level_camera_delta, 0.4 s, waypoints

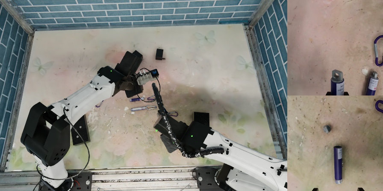R 95 756 106, -13 98 17, 86 3 50, 39. L -35 757 326, 30 91 29, 33 19 -92, 12. Camera 828, -1 94 34, 100 2 0

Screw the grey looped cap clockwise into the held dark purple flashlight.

R500501509506502499501 L493541499475523511488
